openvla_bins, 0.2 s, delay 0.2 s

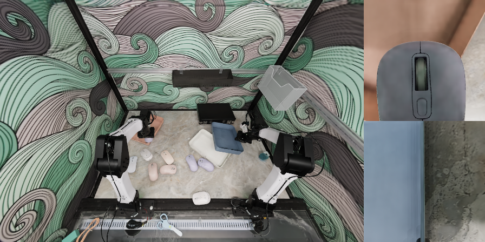R 398 131 873, -27 30 92, 93 33 17, 3. L -233 106 840, -6 43 90, 100 -2 8, 56. Camera 796, 0 -65 -76

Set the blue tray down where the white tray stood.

128 128 128 128 128 128 0 119 121 137 128 129 130 119
